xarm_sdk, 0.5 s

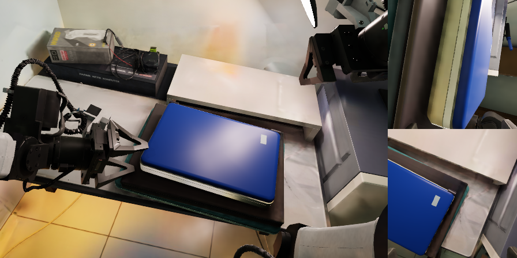R 225 -310 288, 42 1 -91, 0 -100 -1, 93. L 245 7 94, 7 -92 -38, 3 -38 93, 72. Camera -64 5 538, 62 -22 -75, -20 -97 11
right.set_servo_cartesian([225.3, -310.2, 288.3, -179.7, -24.9, -0.1])
right.set_gripper_position(844)
left.set_servo_cartesian([245.4, 7.5, 94.2, 112.3, -0.1, 4.2])
left.set_gripper_position(654)

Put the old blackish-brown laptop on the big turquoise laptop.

right.set_servo_cartesian([225.1, -310.1, 288.5, -179.7, -24.9, -0.1])
right.set_gripper_position(850)
left.set_servo_cartesian([220.3, 68.3, 128.3, 124.5, 6.3, 9.4])
left.set_gripper_position(661)
